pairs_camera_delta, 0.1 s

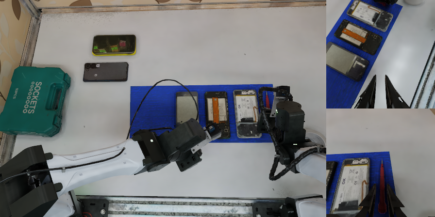R 338 8 858, 10 -43 90, 100 5 -9, 24. L 94 115 781, 53 10 84, 43 83 -36, 21. Camera 847, -6 -37 -93

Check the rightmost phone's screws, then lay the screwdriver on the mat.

R: position x=+0 y=-5 z=-2 rotation rx=+1.0 ry=-0.1 rz=+0.1 grip=-1 | L: position x=+0 y=+0 z=+0 grip=-1
